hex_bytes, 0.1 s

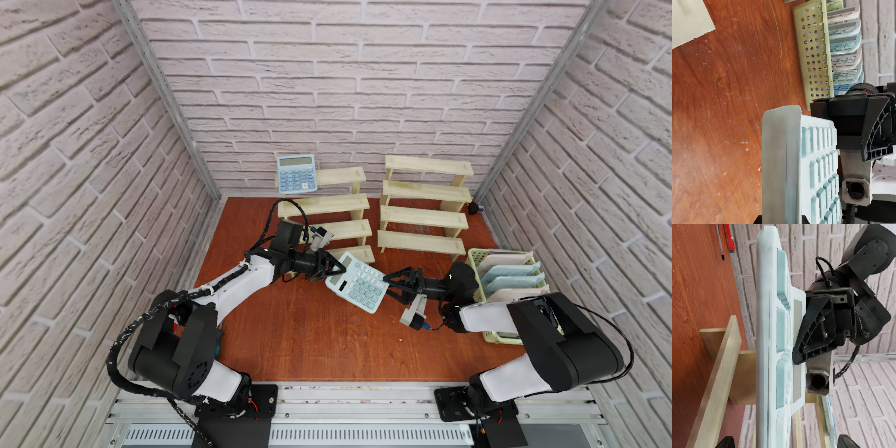R 142 636 302, -99 1 13, 0 -100 6, 45. L 19 632 340, 91 42 2, 41 -89 -19, 16. Camera 799, 1 78 63, 100 -1 0

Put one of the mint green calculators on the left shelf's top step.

80180280480480B803800800800800800800800FFF
